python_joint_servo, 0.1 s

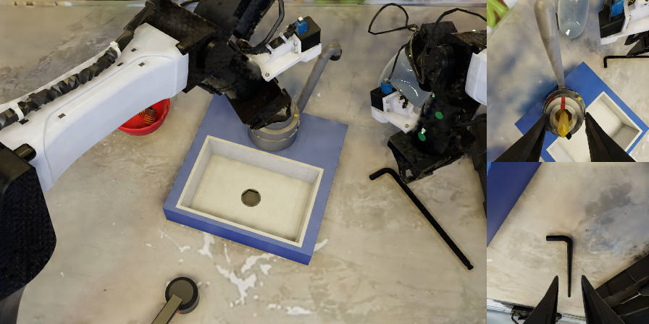R joints 7 109 81 -66 2 -23, 333 -263 59, -7 -4 -100, 50 -87 0, 31. L joints -36 124 111 -46 15 22, 413 -47 129, 23 -50 -84, -89 -46 3, 53. Camera 4 0 696, 48 0 -88, 0 -100 0
right.servo_j([0.118, 1.900, 1.413, -1.146, 0.028, -0.393])
right.gripper.move(0.031)
left.servo_j([-0.629, 2.165, 1.929, -0.796, 0.264, 0.376])
left.gripper.move(0.053)

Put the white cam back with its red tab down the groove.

right.gripper.move(0.032)
left.servo_j([-0.622, 2.074, 1.902, -0.839, 0.235, 0.345])
left.gripper.move(0.054)
